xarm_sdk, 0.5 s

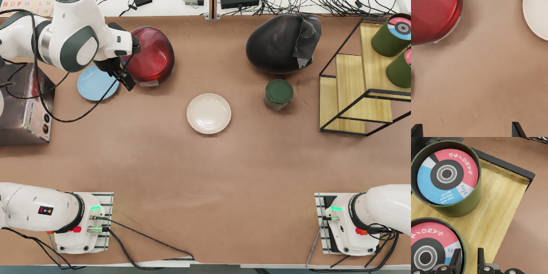R 424 -653 461, 37 18 -91, 33 -94 -5, 20. L 416 324 301, 0 0 -100, -64 -77 0, 88. Camera -37 23 1038, 32 1 -95, 0 -100 -2
right.set_servo_cartesian([423.9, -653.4, 460.5, -176.8, -24.2, 18.1])
right.set_gripper_position(195)
left.set_servo_cartesian([415.5, 324.2, 301.2, -179.8, 0.1, -39.7])
left.set_gripper_position(846)

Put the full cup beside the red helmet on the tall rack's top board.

right.set_servo_cartesian([419.2, -645.3, 518.7, -175.7, -22.8, 17.9])
right.set_gripper_position(829)
left.set_servo_cartesian([415.5, 324.3, 301.3, -179.8, 0.2, -39.7])
left.set_gripper_position(850)
